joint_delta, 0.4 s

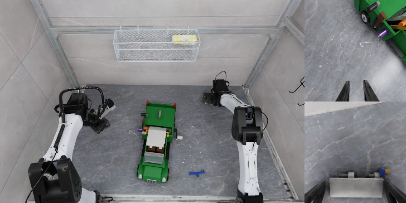R joints 1 143 112 -24 7 11, 610 -317 22, 57 -13 -81, -22 -97 -1, 93. L joints 7 85 71 -55 23 47, 339 284 182, 38 -36 -85, -69 -72 0, 24. Camera -111 65 899, 63 0 -78, 0 -100 0

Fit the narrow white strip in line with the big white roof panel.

R499500486504499500501 L500500500500500500501
